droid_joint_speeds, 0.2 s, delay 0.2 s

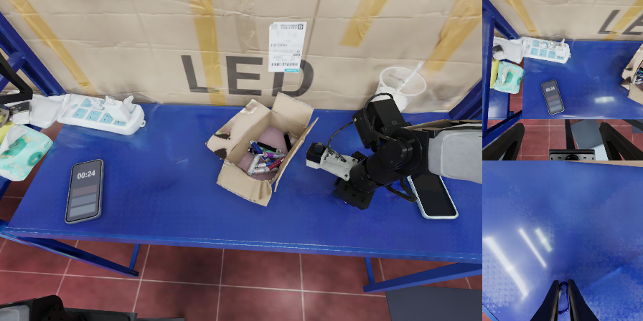R joints 17 97 54 -34 -7 -44, 300 -192 27, 15 19 -97, 87 -49 4, 13. L joints 13 77 100 -83 8 11, 281 354 322, 49 -1 -87, 0 -100 1, 92. Camera 49 -2 548, 52 5 -85, 6 -100 -3

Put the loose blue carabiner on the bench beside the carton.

[0.00, 0.04, -0.02, 0.03, 0.00, 0.00, 1.00, 0.00, 0.00, 0.00, 0.00, 0.00, 0.00, 0.00]
